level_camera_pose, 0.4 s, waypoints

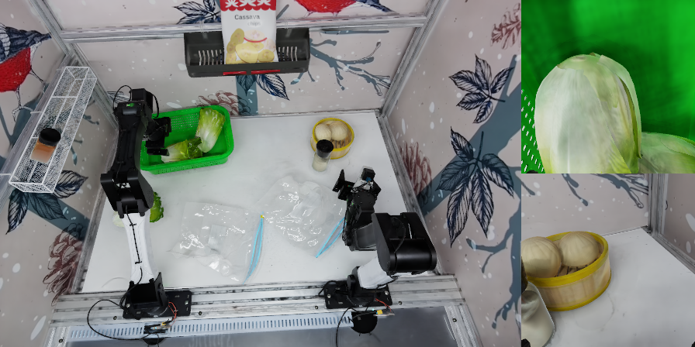R 312 858 514, 21 16 97, 97 10 -23, 93. L -357 844 659, 13 95 28, 2 -29 96, 89. Camera 969, -1 85 53, 100 2 0
R578714379521516597597510477093 L411711415513595528502471596089

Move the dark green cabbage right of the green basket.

L412722416514596523503477597088
